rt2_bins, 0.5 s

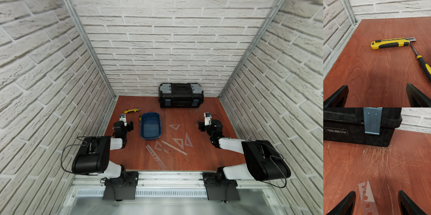R 382 -278 88, 88 3 -48, 8 -99 8, 61. L 374 362 76, 86 22 -45, 18 -97 -13, 89. Camera -48 65 799, 63 0 -78, 0 -100 1

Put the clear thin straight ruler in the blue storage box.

0 115 126 111 123 181 158 80 128 128 128 128 128 128 0
